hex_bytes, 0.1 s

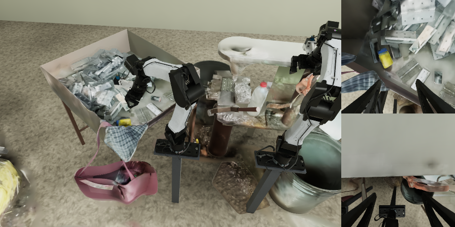R 572 606 828, 7 90 43, 99 -1 -14, 95. L -179 772 824, -36 93 10, 30 1 96, 73. Camera 909, 0 72 69, 100 0 0

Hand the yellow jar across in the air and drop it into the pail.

8008008008008008000008087CF8478318077AB3CF
